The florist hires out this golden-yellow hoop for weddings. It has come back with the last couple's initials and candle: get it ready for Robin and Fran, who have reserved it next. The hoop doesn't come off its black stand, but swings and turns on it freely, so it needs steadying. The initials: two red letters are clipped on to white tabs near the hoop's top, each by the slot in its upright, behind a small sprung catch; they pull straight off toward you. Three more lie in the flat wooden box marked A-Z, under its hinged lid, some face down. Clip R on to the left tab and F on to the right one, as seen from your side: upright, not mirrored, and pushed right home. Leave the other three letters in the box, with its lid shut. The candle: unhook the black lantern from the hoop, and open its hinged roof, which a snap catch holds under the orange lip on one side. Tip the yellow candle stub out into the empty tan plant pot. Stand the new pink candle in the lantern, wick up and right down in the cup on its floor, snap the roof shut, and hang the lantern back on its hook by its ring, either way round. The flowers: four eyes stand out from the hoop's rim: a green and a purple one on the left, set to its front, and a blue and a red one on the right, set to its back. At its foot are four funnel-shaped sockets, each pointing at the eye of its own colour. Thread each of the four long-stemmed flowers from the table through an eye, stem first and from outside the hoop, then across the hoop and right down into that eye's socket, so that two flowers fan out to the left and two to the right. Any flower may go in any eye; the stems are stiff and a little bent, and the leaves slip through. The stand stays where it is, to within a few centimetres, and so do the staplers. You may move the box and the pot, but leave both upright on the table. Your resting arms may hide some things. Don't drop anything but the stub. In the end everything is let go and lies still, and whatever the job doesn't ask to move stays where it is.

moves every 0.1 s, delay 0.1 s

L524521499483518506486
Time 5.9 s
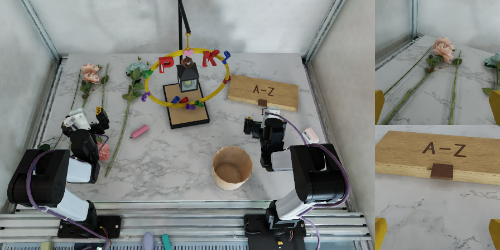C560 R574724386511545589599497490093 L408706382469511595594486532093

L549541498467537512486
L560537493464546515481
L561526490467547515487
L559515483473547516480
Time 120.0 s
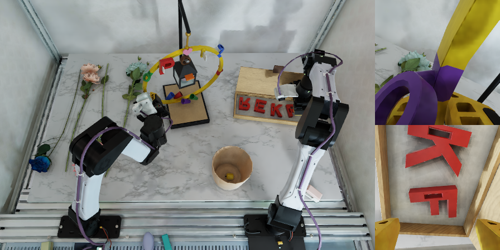C560 R608723403502600507498493600069 L466702400478496597591462519012

R501501498 L503502499
R501501498 L503502499
L503502499
L503502499
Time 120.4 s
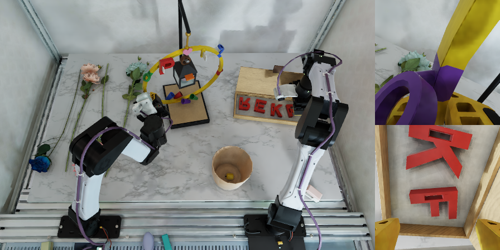C560 R607724403502600506498494600069 L466702400478496597591462519012

L503502499
R500502500 L503502499
R500505500499499501500 L503502499
R499507500 L503502499
R499510500 L503502499
R499510500498499501500 L503502499
R499509500 L503502499
R499511500 L503502499
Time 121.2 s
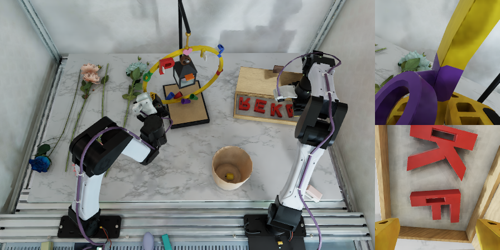C560 R607726403501600505497495600069 L466702400478496597591462519012

R498510500499499501500 L503502499
R498508501 L503502499
R498511501499498500500 L503502499
R498513501498498500500 L503502499
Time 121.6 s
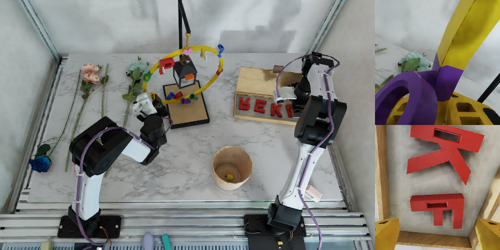C560 R607728402501600503497497600069 L466702400478496597591462519012

R498513501 L503502499
R498512501 L503502499
R499510502499499501500 L503502499
R499509502 L503502499
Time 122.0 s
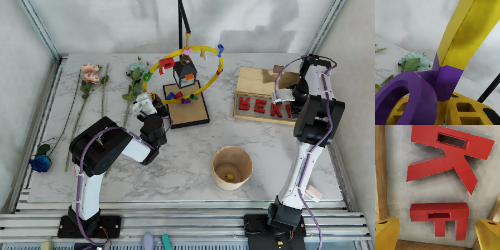C560 R606731402500600500496500600069 L466702400478496597591462519012

R500511502 L503502499
R500510502 L503502499
R500507502 L503502499
R500509502500500500500 L503502499
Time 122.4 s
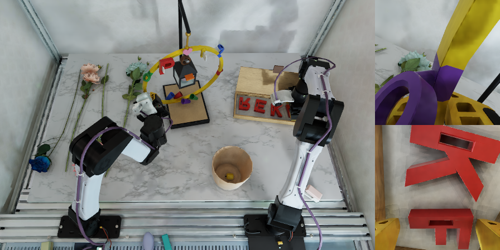C560 R606733402500600499495501600069 L466702400478496597591462519012

R500512501 L503502499
R500515501498500501500 L503501499
R499515502 L503502499
R500510503 L503502499
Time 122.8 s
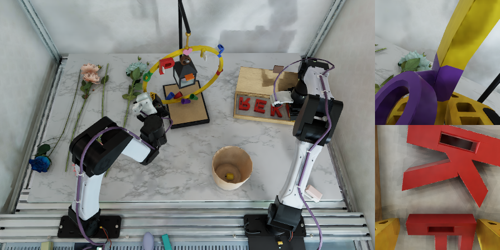C560 R606735402499600498495502600069 L466702400478496597591462519012

R499508501 L503502499
R499508501 L503502499
R500508501 L503502499
R500508501 L503502499
R499508501 L503502499
R500508501 L503502499
R500500500 L503502499
L503501499
L503502499
L503502499
R500500500500500500460 L503502499
R500500500500500500460 L503502499
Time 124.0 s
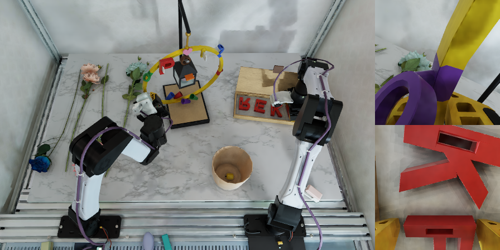C560 R606735402499600498495502600069 L466702400478496597591462519012

R500500498499500500460 L503502499
R500500498499500500460 L503502499
R500500498499500500460 L503502499
L503502499
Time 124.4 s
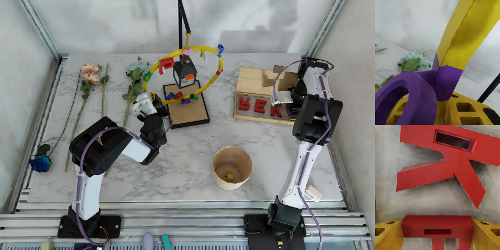C560 R606735403499600498495502600058 L466702400478496597591462519012

L503502499
R500486501503501499490 L503502499
R500473504507501498490 L503501499
R495455509515503497490 L503502499
R490437515522504496490 L503502499
R471418515530504496490 L503502499
R455405518538503497490 L503501499
R441404513543501499490 L503502499
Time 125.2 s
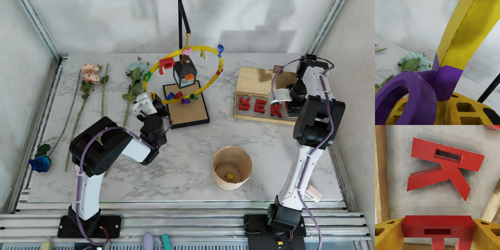C560 R603729402502600506495494600058 L466702400478496597591463519012

R437407512546500501490 L503502499
R437412510549499505490 L503502500
R437412510551498507490 L503502499
R436411506553496509490 L503501499
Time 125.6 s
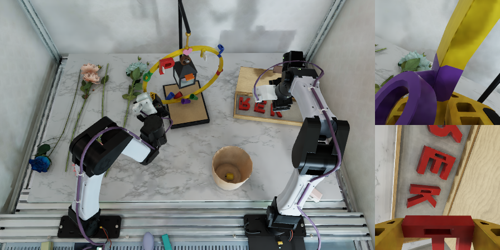C560 R583708399503593537489464593058 L466702400478496597591463519012

R435407504554495511490 L503501499
R436404500555494513490 L503502499
R438400498555494514490 L503502500
R439395495556494517490 L503502499
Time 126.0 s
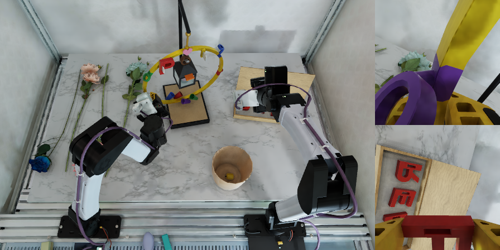C560 R558691395490569572483428567058 L466702400478496597591463519012

R440390493558494520490 L503502499
R441390490557494524490 L503502499
R442389486556494528490 L503502499
R444411490546493527490 L503501500
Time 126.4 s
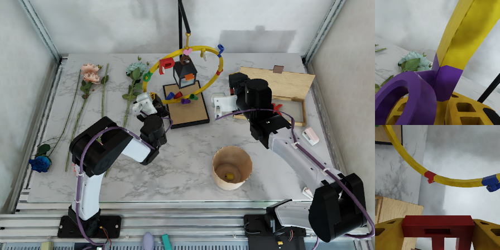C560 R534676391473534590484406531058 L466702400478496597591463519012

R446432493536493524490 L503501500
R465448509525497520490 L503501499
R482456519518501516490 L503502499
R499449515516503515490 L503502499
